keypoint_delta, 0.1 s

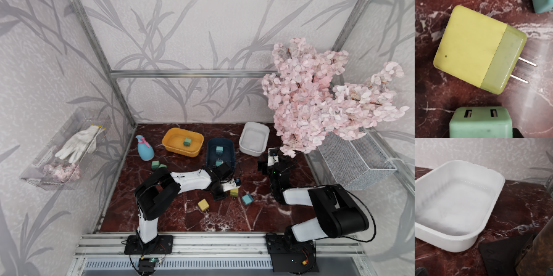R 333 760 492, 11 28 95, 98 -20 -5, 93. L 78 856 335, 31 95 7, 23 0 -97, 42. Camera 879, 0 77 64, 100 0 0

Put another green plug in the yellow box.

R500500500 L486437508496501516494502487
